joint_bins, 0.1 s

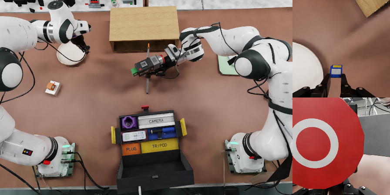R joints 17 53 13 -96 81 101 -147, 428 2 110, -44 89 -6, 90 44 0, 27. L joints -19 21 5 -117 -6 139 25, 583 390 112, 0 -5 -100, -57 -82 4, 22. Camera -57 17 1048, 33 0 -94, -2 -100 0

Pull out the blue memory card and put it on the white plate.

128 128 128 128 128 128 128 1 126 127 132 123 130 137 116 1
